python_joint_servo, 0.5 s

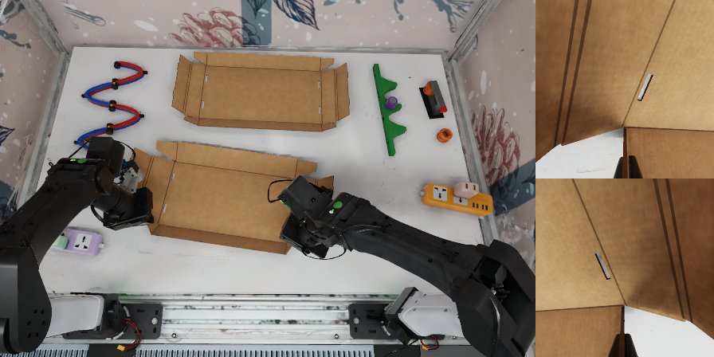R joints 48 85 48 -39 -8 75, 170 -82 48, 4 27 -96, -44 -86 -26, 2. L joints -2 84 47 -53 16 -13, 216 247 47, -3 -28 -96, 19 -94 27, 2. Camera -12 -4 847, 38 -2 -92, 0 -100 2
right.servo_j([0.842, 1.479, 0.837, -0.683, -0.134, 1.308])
right.gripper.move(0.002)
left.servo_j([-0.028, 1.462, 0.817, -0.932, 0.282, -0.229])
left.gripper.move(0.002)

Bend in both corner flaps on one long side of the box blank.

right.servo_j([0.890, 1.505, 0.866, -0.676, -0.114, 1.389])
right.gripper.move(0.000)
left.servo_j([0.032, 1.476, 0.839, -0.963, 0.273, -0.153])
left.gripper.move(0.000)
